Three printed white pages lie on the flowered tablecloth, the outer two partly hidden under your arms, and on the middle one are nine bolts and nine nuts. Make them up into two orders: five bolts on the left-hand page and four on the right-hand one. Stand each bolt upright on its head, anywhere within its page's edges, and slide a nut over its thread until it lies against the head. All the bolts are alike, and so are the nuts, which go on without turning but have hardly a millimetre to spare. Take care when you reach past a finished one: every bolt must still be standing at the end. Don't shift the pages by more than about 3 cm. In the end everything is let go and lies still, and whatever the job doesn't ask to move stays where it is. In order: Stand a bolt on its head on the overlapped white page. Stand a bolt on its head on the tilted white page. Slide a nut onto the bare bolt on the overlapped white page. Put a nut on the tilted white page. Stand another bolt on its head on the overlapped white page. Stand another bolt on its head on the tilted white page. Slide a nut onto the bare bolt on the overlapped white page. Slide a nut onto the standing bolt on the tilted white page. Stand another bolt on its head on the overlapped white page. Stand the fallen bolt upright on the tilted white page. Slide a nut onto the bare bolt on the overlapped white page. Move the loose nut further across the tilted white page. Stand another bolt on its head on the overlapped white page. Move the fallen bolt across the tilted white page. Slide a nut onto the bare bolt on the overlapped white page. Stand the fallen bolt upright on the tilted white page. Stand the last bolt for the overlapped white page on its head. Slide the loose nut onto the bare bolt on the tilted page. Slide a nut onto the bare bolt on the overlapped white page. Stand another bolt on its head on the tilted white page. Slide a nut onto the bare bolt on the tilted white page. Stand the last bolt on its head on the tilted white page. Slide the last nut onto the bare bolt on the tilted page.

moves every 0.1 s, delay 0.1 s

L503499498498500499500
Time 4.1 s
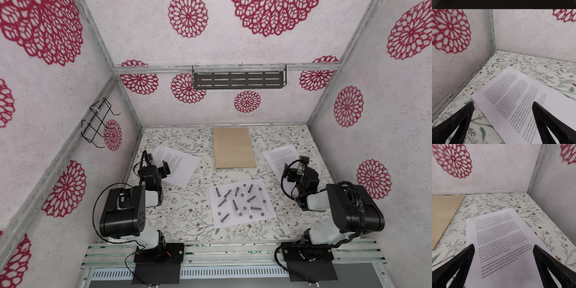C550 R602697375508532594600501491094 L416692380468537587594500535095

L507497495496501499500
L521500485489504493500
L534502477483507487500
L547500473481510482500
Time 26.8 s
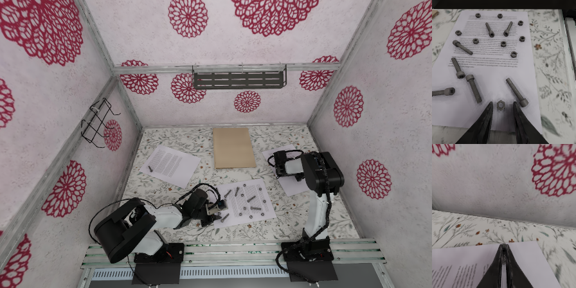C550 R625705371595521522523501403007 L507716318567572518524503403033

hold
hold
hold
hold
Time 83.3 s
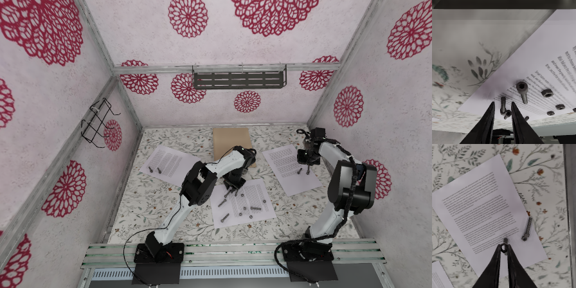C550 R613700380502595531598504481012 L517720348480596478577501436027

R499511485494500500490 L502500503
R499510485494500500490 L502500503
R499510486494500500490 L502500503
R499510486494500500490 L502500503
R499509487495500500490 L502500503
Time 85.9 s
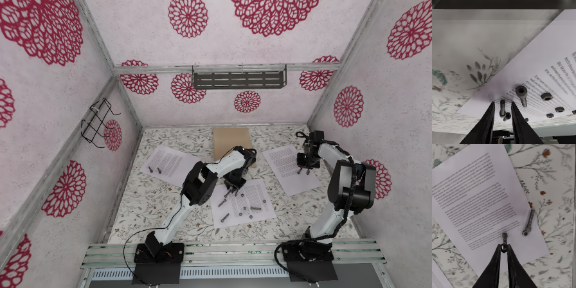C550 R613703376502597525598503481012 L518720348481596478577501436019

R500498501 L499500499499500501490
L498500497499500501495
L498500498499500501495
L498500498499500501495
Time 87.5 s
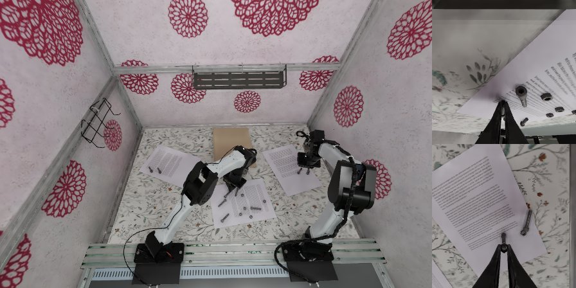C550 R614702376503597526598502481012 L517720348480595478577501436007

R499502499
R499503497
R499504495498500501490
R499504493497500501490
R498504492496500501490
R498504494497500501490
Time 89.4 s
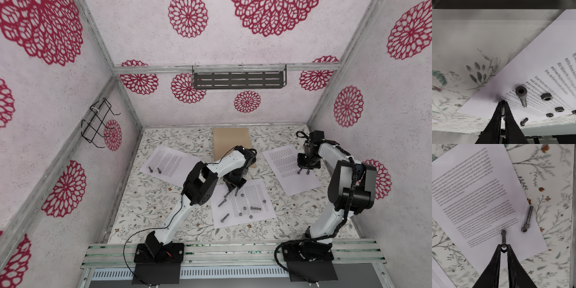C550 R613703374503597523598502480012 L517720348480595478577501436007

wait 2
R500502499
R500503498
R500502498
hold
R500499502
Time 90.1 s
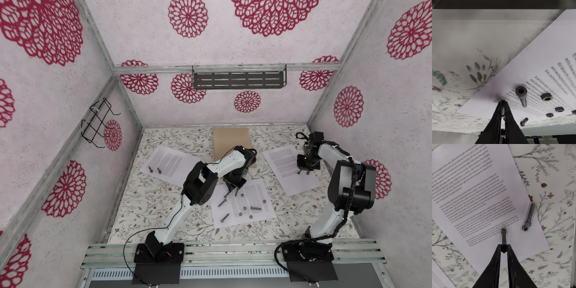C550 R613704373503598521598502480012 L517720348480595478577501436007

R500499502
R500499502
R501499502
R501499502
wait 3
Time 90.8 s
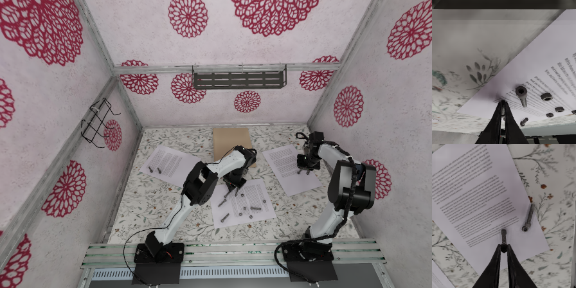C550 R613704373503598522598502480012 L517720348480595478577501436007

hold
R501497503509499499490
R501495507518500498490
R501494505523499496490
R501494505524500496490
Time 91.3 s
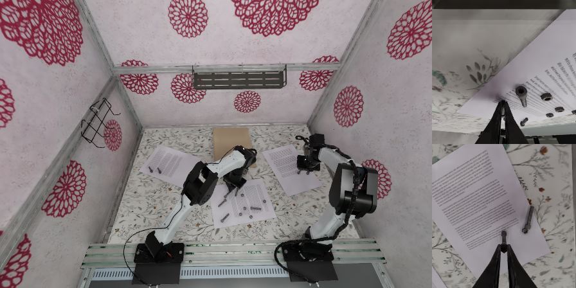C550 R613704373504595531598502480012 L517720348480595478577501436007

R501496504522500496490
R501498502519500497490
R501498503513500498490
R502498504507500499490
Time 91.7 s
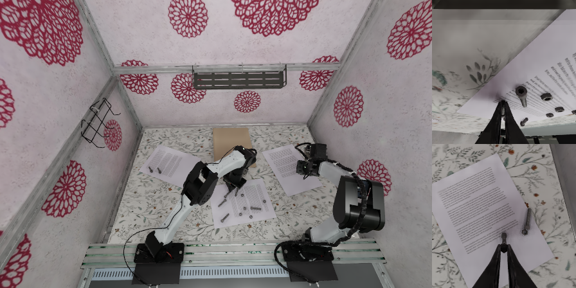C550 R613704372508586550598502481012 L517720348480595478577501436007

R501497504503500500490
R501497503
R501497503
R501497503
R501497503
R501498503
R501497503
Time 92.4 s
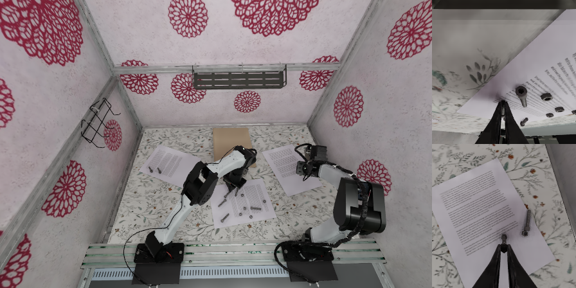C550 R613704372508585552598502481012 L517720348480595478577501436007

R501498502
R501498502
R501498502
R501499501
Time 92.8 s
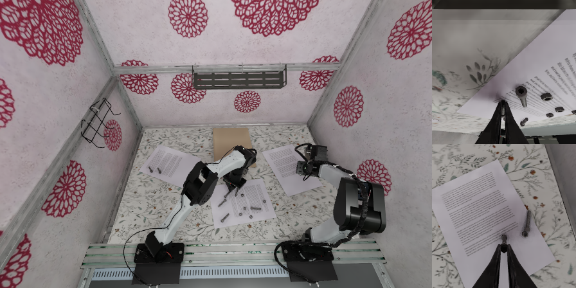C550 R613704373508585553598503481012 L517720348480595478577501436007

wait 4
R501498503508500498490 L498493499
R501497506516500496490 L497487498499500501495
R501499503519500496490 L486470504507494504495
R501499503520500495490 L475455511515488508495
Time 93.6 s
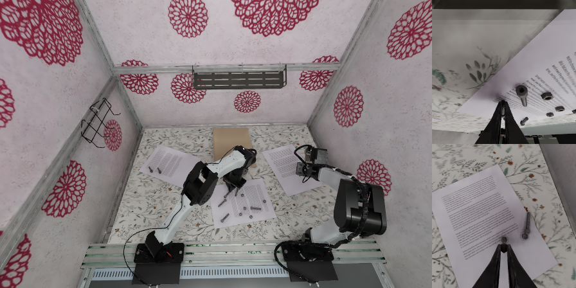C550 R613705373509580559598503481012 L517720348479595477577501437007

R501502503513500497490 L462449526531478509495
R501503504508500498490 L452443540545470508495
R501505506504500499490 L443450545551466507495
R501510506 L442459549553465506495
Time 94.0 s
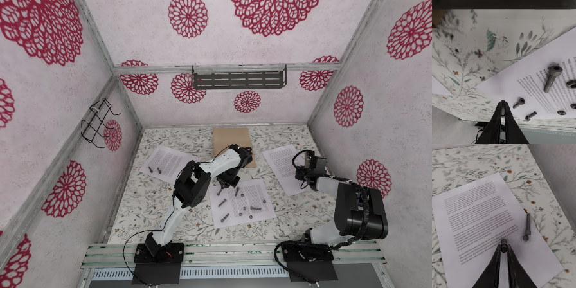C550 R613706373511572568598503482012 L504710351470595492586523455007

R501516504 L441470547552466506495
R500518503 L441475545552466506495
R500515502 L442475544553466505495
R500511503 L442471544555467504495
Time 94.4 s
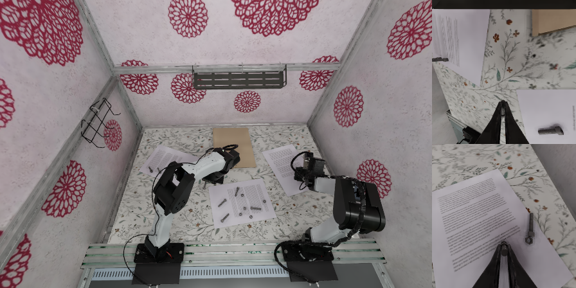C550 R613711373511572568598503482012 L482705360457588518590544497007

R500506503 L442470544557468504495
R500502503501499499490 L441469542557468504495
R500501502500499500516 L441470540558469504495
R500502501500499500516 L441469539559470504495
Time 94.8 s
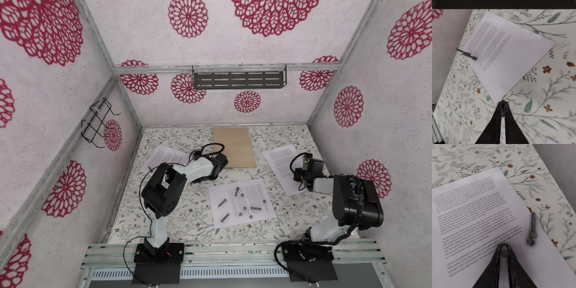C550 R613713374511571569598503482012 L461703368441572536579543543007

R500502501500499500514 L441470537560471505495
R500502501 L442469536561472506495
R498500496 L445475532557474507495
R498497490498499500500 L447484528552475509495
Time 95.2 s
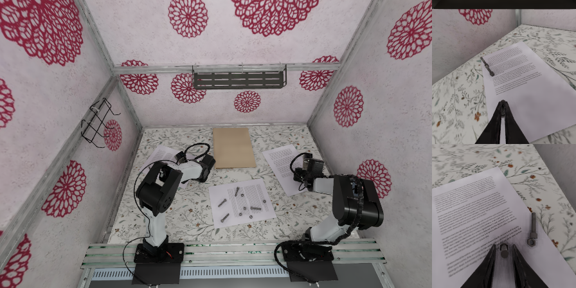C550 R613713374511571569598503482027 L440700375425549544559519578007

R496486477495500501500 L462495517535483508495
R494475467493500502500 L475500509521489507495
R499468471487500503500 L489496505513495506495
R504473477480501504500 L495495506509497506495
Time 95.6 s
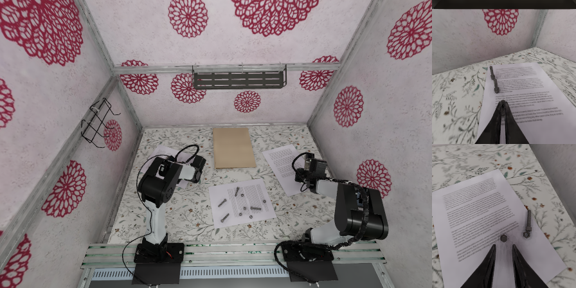C550 R613707370510572569598503482027 L427702377416534541544502590007

R510484489472502506500 L497496504506498506495
R512488495469502506500 L497498503504498506495
R513500496465502508500 L498500502502498505495
R512507493463503509500 L498503502501499504495
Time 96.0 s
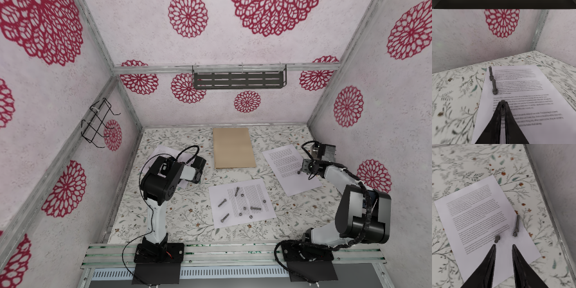C550 R618696373510583555598503479027 L427703378414530541543499590007

R512510492463503509500 L499502502
R512509491464503509500 L499502502
R510512489465503509500 L499502502
R509514487465503509500 L499502502
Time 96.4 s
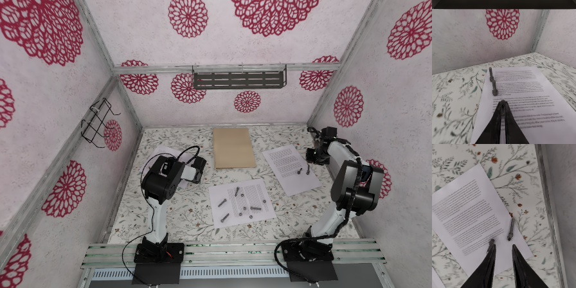C550 R624697380504595530597504475027 L427703378413527541543499590007

R505517484465503509500 L499502501
R504518482465503509500 L499502501
R503520483469502508500 L499502501
R503521485472502507500 L499502501
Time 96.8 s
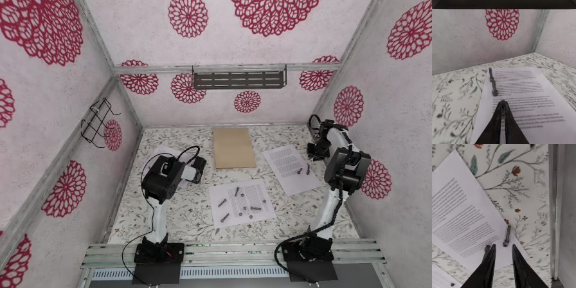C550 R629703386498600506596504472027 L427703378413527541543500590007

R501519484480502505500 L500502500
R499515483486501503500 L499502500
R497507479489501502500 L499502500
R497501481491501501500 L500502500
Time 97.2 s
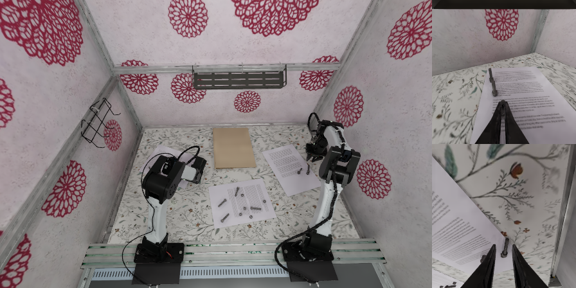C550 R631710389494600496596504471027 L427703379413526541543501590007

R497501481491501501500 L500502500
R497501481491501501500 L500502500
R497501481491501501500 L500502500
R497501481491501501500
R497501483492501501500
R497501486493501501500
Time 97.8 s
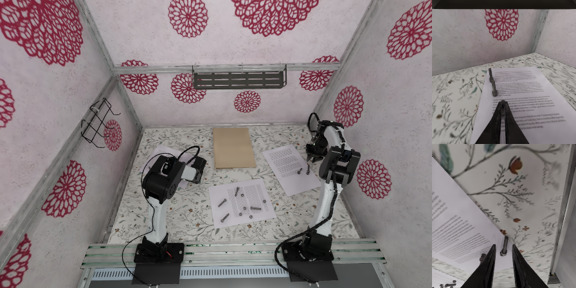C550 R631710387494600493596503471027 L427703379413526541543501590007

R497502490495501501500
R498502493497500501500
R499502497
R499502499
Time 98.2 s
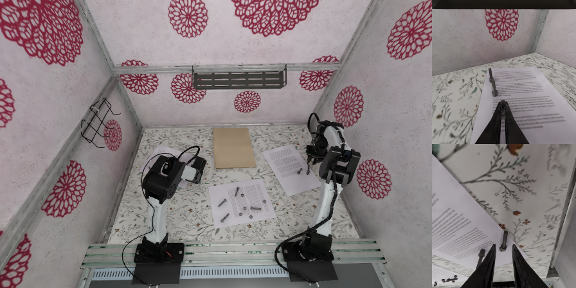C550 R630710384494599488595503470027 L427703379413526541543501590007

hold
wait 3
R502502504503503499500
R503503507505507499500
R504503507506508499500
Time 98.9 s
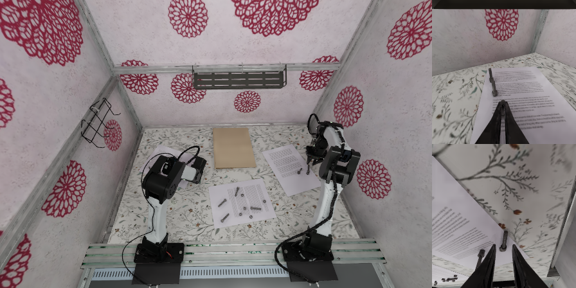C550 R630711383493599487595503469027 L427703379413526541543501590007

R505499508507509498500
R504498507506507498500
R502496508505505499500
R502495509505503499500
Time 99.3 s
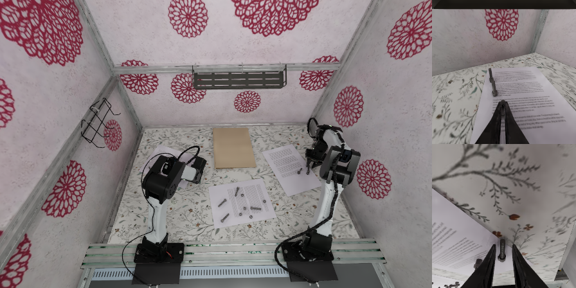C550 R631716382493599487593502463027 L427703379413526541543501590007

R501497508504502500500
R501499507503501500500
R501501507
R501501506
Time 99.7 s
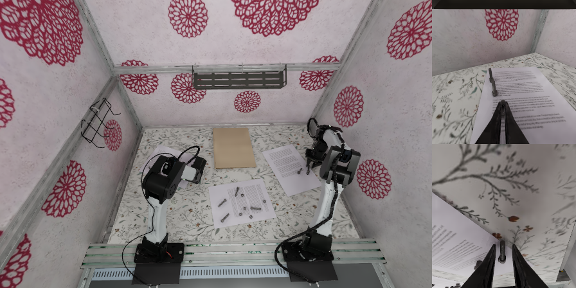C550 R631716382493599488592502462027 L427703379413526541543501590007

R501500507
R501499507
R501499507
R501499507
R501499506
R501499506
R501499506
R501499506
R501499505
